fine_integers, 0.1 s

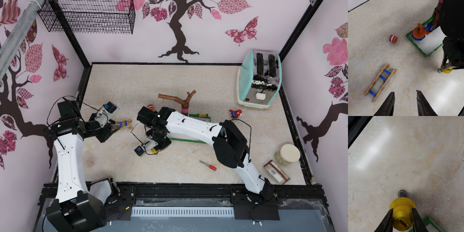R 193 123 68, -15 22 -96, 75 66 3, 26. L 239 278 199, 50 -50 -71, -71 -70 0, 31. Camera -120 42 918, 49 0 -87, 0 -100 0
19291,12276,6822,-11923,-26502,-2021,2619,23899,27773,19864,24552,-10292,10145,3100

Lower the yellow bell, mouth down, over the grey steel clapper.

19217,12384,6799,-11956,-26586,-1990,0,23903,27785,19844,24554,-10291,10140,3126
